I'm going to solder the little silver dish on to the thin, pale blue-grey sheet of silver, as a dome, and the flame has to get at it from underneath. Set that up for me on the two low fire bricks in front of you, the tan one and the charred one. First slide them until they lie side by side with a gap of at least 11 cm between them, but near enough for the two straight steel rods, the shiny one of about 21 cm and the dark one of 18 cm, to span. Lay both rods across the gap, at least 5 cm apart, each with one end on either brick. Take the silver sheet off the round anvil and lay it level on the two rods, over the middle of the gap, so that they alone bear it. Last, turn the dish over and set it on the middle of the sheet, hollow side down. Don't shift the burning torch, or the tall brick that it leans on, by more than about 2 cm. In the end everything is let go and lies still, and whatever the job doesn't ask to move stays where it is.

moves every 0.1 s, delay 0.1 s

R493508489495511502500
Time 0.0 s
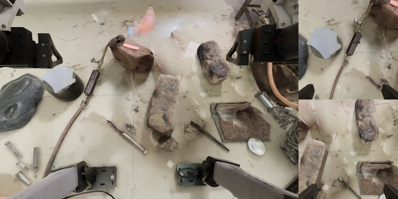C565 R563562311496588548600502504092 L434564306499588547600500501092

R487516479491522505500
R474525468487526505493
R468527459487528504493
R464526455490525501492
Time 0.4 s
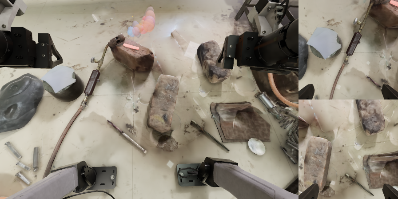C565 R554570306498592539599506490086 L434564306499588547600500501092

R466525455492523498495
R466526458495519495493
R467526461498517493495
R467527463503514492493
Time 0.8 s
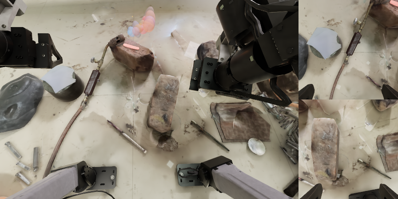C565 R536579294503595531598502482078 L434564306499588547600500501092

R467525466507512493495
R467525471513511495493
R466526477517511497495
R465530483521513501493
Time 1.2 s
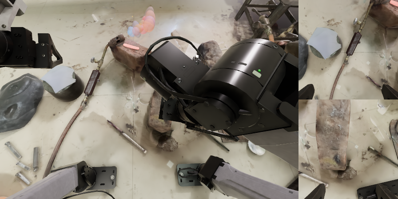C565 R521590281509593535599496484069 L434564306499588547600500501092

R464533488523515504495
R468539492523517504493
R471541495523517505500
R483538497519513501495
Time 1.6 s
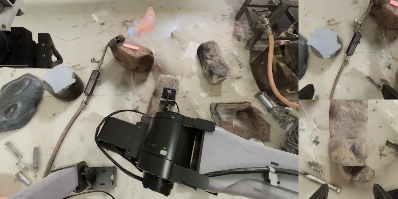C565 R509604274512586549597500478061 L434564306499588547600500501092

R494533498514508497500
R501518502510506497500
R505506504508504498500
R506498506507503498500
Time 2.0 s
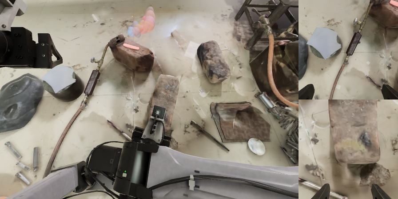C565 R505613272515582555596502472059 L434564306499588547600500501092

R509497505506502497500
R510497504505501495500
R511497503504501495500
R510497503503500495500
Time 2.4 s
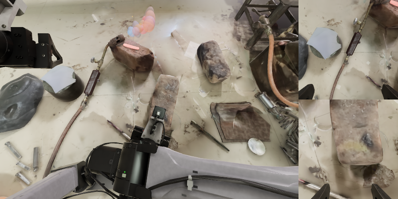C565 R505612273514581557595504471059 L434564306499588547600500501092

R510498502502500495500
R508499500501500495500
R506499500500500496500
R504500499
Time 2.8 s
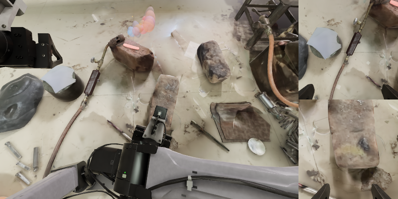C565 R507612274517579559596501470059 L434564306499588547600500501092

hold
hold
hold
hold
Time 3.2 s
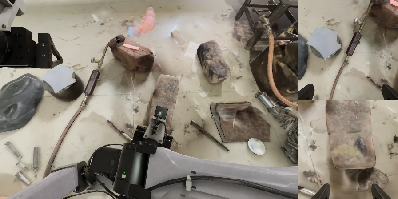C565 R508612274518579559596500470058 L434564306499588547600500501092

hold
R493509501500500504500
R488517502500500507500
R487529502501500507500
R486535502501500507500
R488536504500499506500
R489534506500498505500
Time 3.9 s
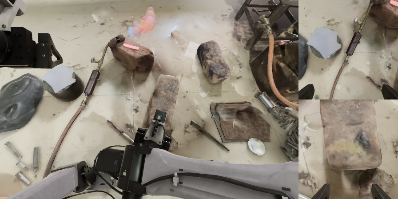C565 R508622273519579559595499470058 L434564306499588547600500501092

R494523512501498504500
R499515517502499502500
R505501522506500500500
R509492524510501497500
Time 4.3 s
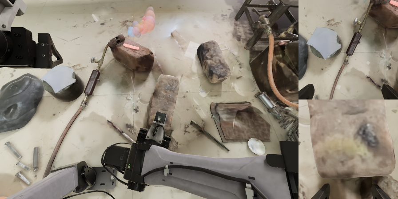C565 R510628276520578559595498470058 L434564306499588547600500501092

R510486525514500495500
R514482529517501494500
R516480534519501494500
R519478539521501493500
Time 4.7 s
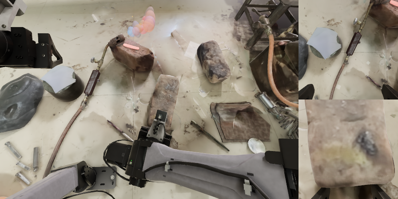C565 R511628277521577560596497471058 L434564306499588547600500501092

R518478542520501494500
R516478542518500496500
R515477542517500498500
R514477541517500499500
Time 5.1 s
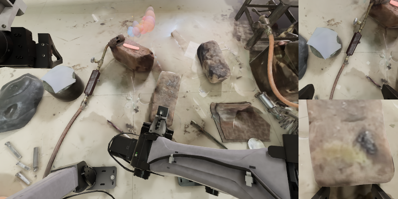C565 R513628283521575562596496472058 L434564306499588547600500501092

R512477540517501500500
R511477540517501501500
R510476541517501502500
R509475542517501503500
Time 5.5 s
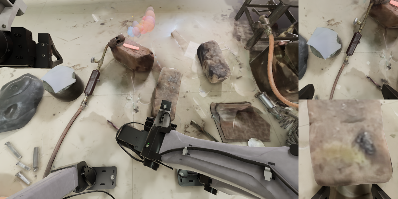C565 R516627288519575563597496475058 L434564306499588547600500501092

R508473543517501503500
R507473543518501504500
R506471544518501504500
R505470545519502505500
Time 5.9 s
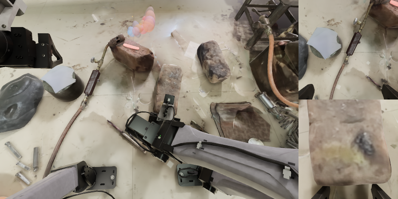C565 R519627293517575564597497478058 L434564306499588547600500501092

R503468547519502506500
R502466548520502507500
R503464549521502508500
R503462551522502509500
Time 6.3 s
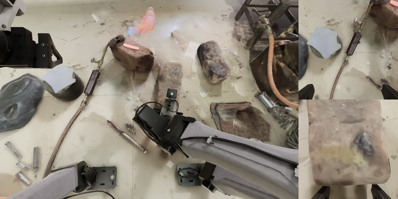C565 R521627297515576563598496481058 L434564306499588547600500501092

R505462548522505509500
R506462546523508509500
R504462542523509508500
R502462539523509508500
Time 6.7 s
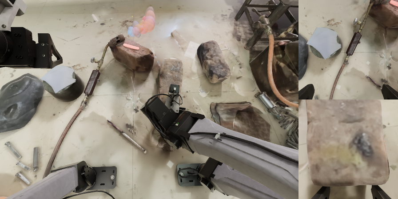C565 R523627301512577563599497485058 L434564306499588547600500501092

R501462537523509508500
R501462536523510509500
R500462536523510509500
R500462536523510509500
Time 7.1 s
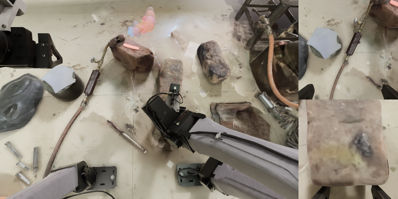C565 R524627301512577563599496485058 L434564306499588547600500501092

R500462536523510509500
R500462536523510509500
R500463539523506507500
R500463543522503506500
R501462548522501506500
R501460552523499507500
R501458555524498508500
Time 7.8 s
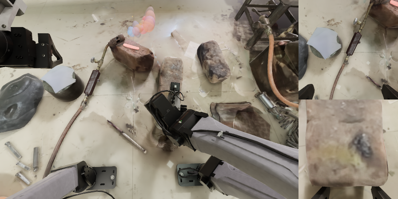C565 R525628303511577562599494490058 L434564306499588547600500501092

R500455557526498509500
R500452558527498510500
R499449560528497510500
R500500500500500500500
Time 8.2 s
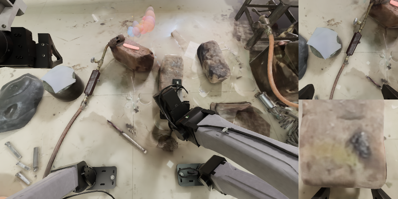C565 R528629305510578561600492495059 L434564306499588547600500501092

R500500500500500500500
R498501493
R498497500503502501500
R496496503504502503500
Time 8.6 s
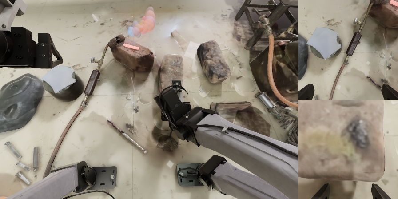C565 R529630303512580558599489496058 L434564306499588547600500501092

R495495505504501504500
R494495506505501504500
R494495506505500504500
R494494506505500504500
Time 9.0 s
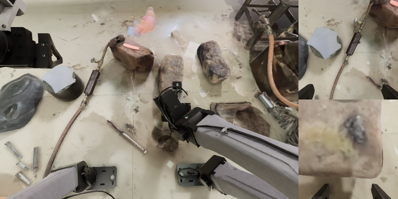C565 R530630303513580558599488495058 L434564306499588547600500501092

R494494507505500504500
R493493508505500504500
R494493507504500504500
R496495505503500503500
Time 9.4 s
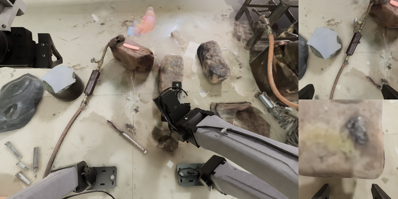C565 R529630304511579560599490494058 L434564306499588547600500501092

R497496503
R498497502
hold
hold
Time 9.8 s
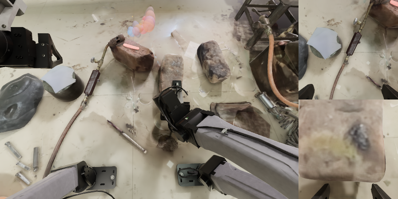C565 R528629305510578562599492494058 L434564306499588547600500501092

hold
hold
R488497501503497506481
R477493502506494512481
R476493505507493512481
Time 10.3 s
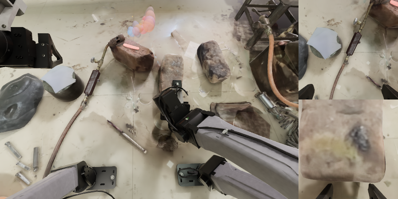C565 R527628305507577564600495495040 L434564306499588547600500501092

R480494508506494510490
R489490514507498506494
R495486518509501503500
R496478524513502503500
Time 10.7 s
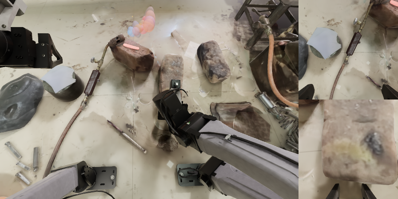C565 R523627306501574567600501498031 L434564306499588547600500501092

R497471531516503504500
R497464536519502504500
R498458542522502505500
R498456546523500505500
R499455548523498505500
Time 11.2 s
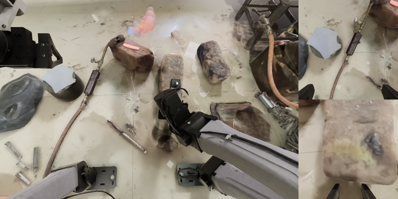C565 R524626308500573568600501499030 L434564306499588547600500501092

R499455548523497505500
R500454548522495505500
R500454548522495505500
R500454548522494504500
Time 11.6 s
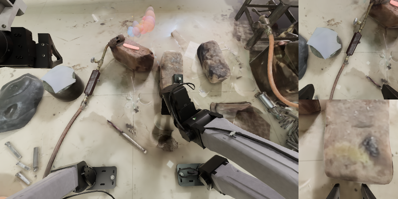C565 R526624312496572570600502504030 L434564306499588547600500501092

R500454548523494503500
R500454549523494503500
R501454550523494503500
R501454551523493502500
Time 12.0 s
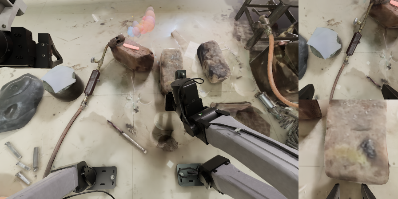C565 R529623316492570571600502509030 L434564306499588547600500501092

R501455551522493502500
R501454551522493501500
R501454552522493501500
R501455552521493501500
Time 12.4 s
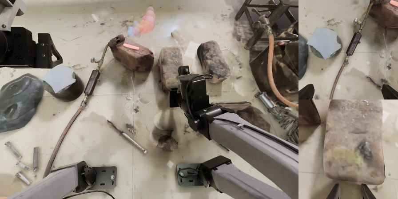C565 R531622321488568573599502515030 L434564306499588547600500501092

R502457549519495501500
R500500500500500500500
R500500500500500500500
R498503494
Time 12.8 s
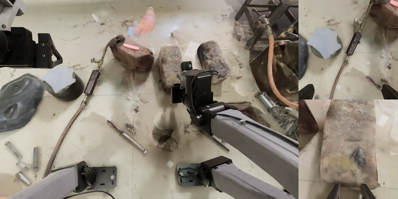C565 R533620324489566575599501514030 L434564306499588547600500501092

R498503494
R499502496
R500503497
R500504497
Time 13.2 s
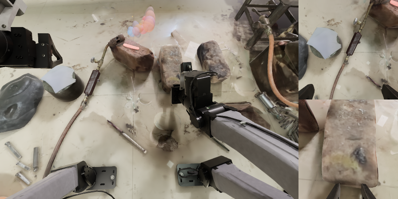C565 R533620323489565575599501514030 L434564306499588547600500501092

R500504497
R500503497
R499502498
hold
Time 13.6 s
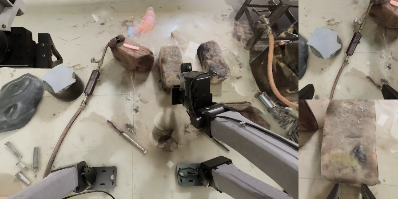C565 R533621322489566574599501514030 L434564306499588547600500501092

hold
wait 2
R505499489494503500506
R511498477488506500506
R522484482485521507513
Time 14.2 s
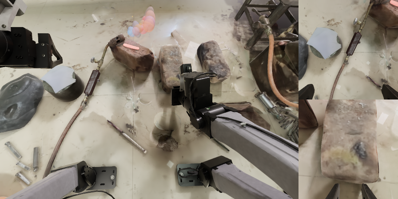C565 R534621319490570571599502512035 L434564306499588547600500501092

R530470495484535512510
R535464515486547516514
R539470524487554517509
R539488526485556516513
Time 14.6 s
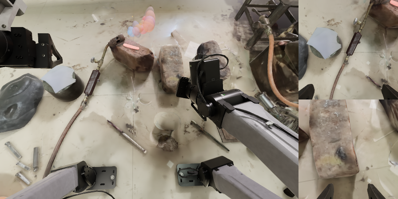C565 R541608323503576565596516476052 L434564306499588547600500501092

R537498526484556515509
R533501528487555512513
R531502530489555509509
R528507530490554506513
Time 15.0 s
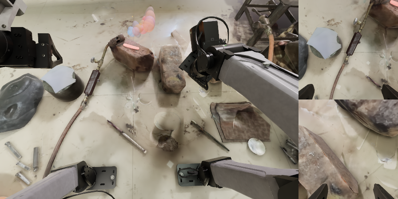C565 R548606336521585549568524430069 L434564306499588547600500501092

R528510530490554503508
R528514532492552500512
R528516533493550498509
R528525536495542497511
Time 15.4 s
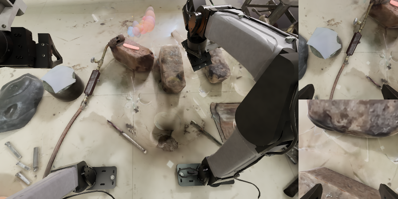C565 R552607353535588533525525406084 L434564306499588547600500501092

R527533539497534496506
R526542532497522496500
R523546527497513496500
R522547516496506496500
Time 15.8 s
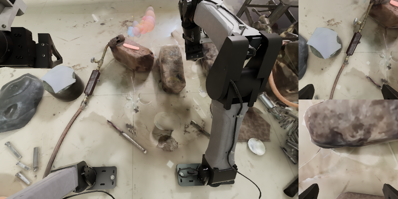C565 R557617367543587525500527404090 L434564306499588547600500501092

R521545515497503496500
R520541510496502496500
R519540504494502496500
R516533500493501496500
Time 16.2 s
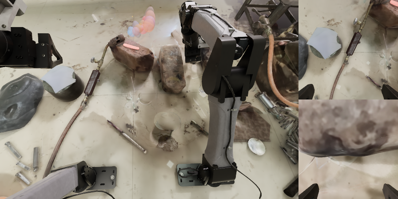C565 R560626371544587523497527404090 L434564306499588547600500501092

R514524499494500497500
R512517499495500497500
R511515498495500497500
R511515498495500497500
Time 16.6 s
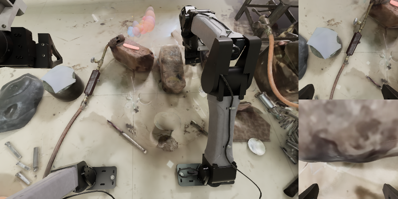C565 R561628371544587522497526403090 L434564306499588547600500501092

R510515498495500497500
R509513498496499497500
R507507498497499497500
R503501499
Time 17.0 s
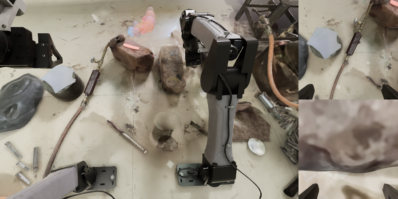C565 R563632371545587519497523403090 L434564306499588547600500501092

hold
hold
hold
hold
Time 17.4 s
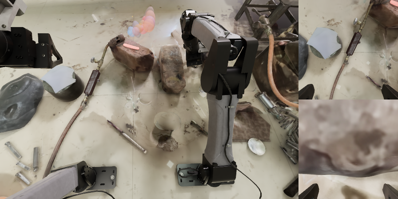C565 R564632371547586519498522403090 L434564306499588547600500501092

R505499501
R510498502
R520495502500502498500
R528493501500504495500
R533493498500506493500
R536493495500507491500
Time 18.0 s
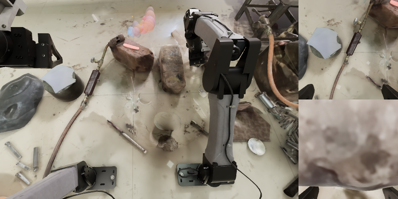C565 R567631371547586519498522402090 L434564306499588547600500501092

R543492494500509490500
R550492493501510489500
R553491493501511489500
R557491492501512489500
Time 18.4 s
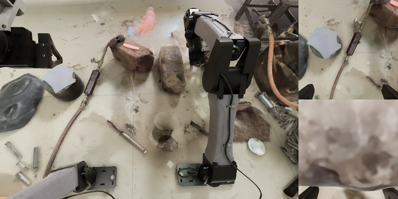C565 R567631371548586518500521402090 L434564306499588547600500501092

R560491492501512488500
R563491492502513488500
R565491491502514488500
R568491490502515487500
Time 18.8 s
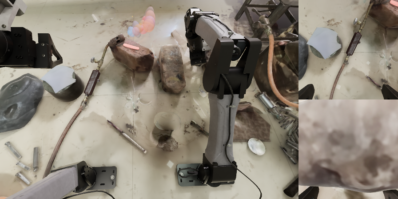C565 R568630372548586519501521402090 L434564306499588547600500501092

R571491489502515487500
R572492488502516487500
R569493486501516488500
R566493484500515488500
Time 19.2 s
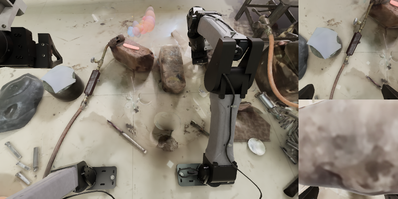C565 R570630373548585520500523403090 L434564306499588547600500501092

R565493484500515487500
R565493484499515487500
R566493484500515487500
R566493484500515487500
R565493484499515487500
R566493484499515487500
R569493484499516487500
R573493484499518487500
R573493484499518487500
R571493483499517487500
R569494482498515486500
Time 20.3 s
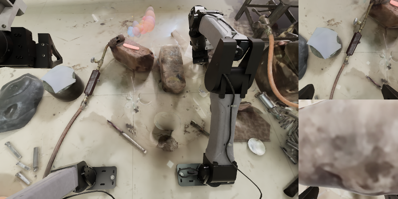C565 R572630374547586520496525403090 L434564306499588547600500501092

R568494481497515485500
R568494481497515485500
R568494481497515485500
R568494481497515485500
R568494481497515485500
R554497484498512489500
R540500487498510493500
R520502488498507497496
R501504489497504500500
R487491482496503500492
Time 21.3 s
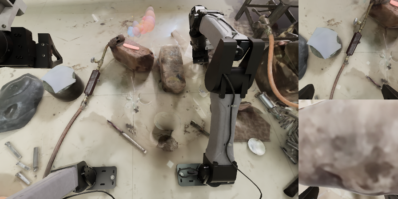C565 R572630374547586520496525403088 L434564306499588547600500501092

R472478473495502499494
R469460461493496499491
R469442454493489500494
R477435446489474501492
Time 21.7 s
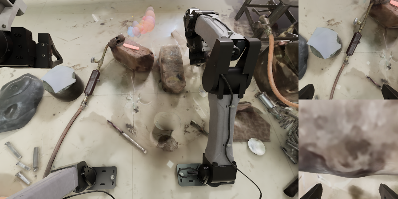C565 R564628366548587514500516401077 L434564306499588547600500501092

R486435442485462502495
R492457438479453502494
R493478440475449503500
R494492442474447505494
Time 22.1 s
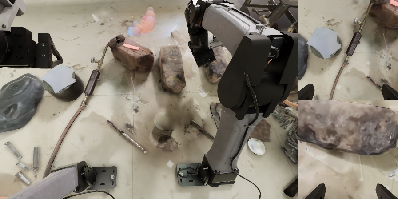C565 R562612347543589515537497407069 L434564306499588547600500501092

R495495444476448506500
R496493445479448508494
R495490447482448509500
R494492448484447510495
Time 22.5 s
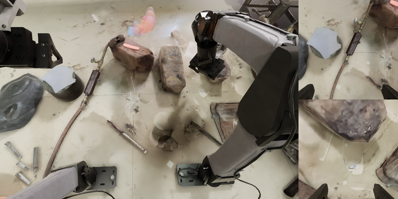C565 R563614329534594507576477440062 L434564306499588547600500501092

R494496448485447510500
R493500449486448511494
R492503450487448512500
R492506451489448513494
